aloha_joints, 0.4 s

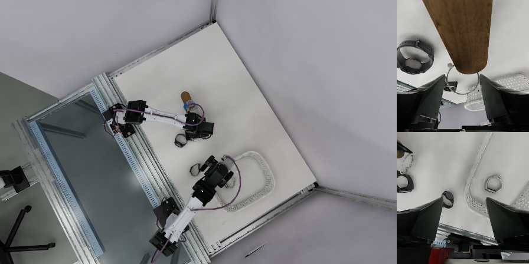R joints 20 80 69 -46 0 0, 310 -192 180, 52 19 -83, 35 -94 0, 85. L joints -39 121 100 -63 -1 -110, 325 1 81, 10 -6 -99, 94 -33 11, 68. Camera 246 -106 1397, 7 10 -99, 86 -51 1
[-0.689, 2.120, 1.738, -1.095, -0.015, -1.915, 0.80, 0.344, 1.395, 1.211, -0.801, -0.008, 0.000, 1.00]

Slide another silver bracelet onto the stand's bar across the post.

[-0.659, 2.140, 1.776, -1.109, -0.010, -1.967, 0.63, 0.344, 1.395, 1.211, -0.801, -0.008, 0.000, 0.99]
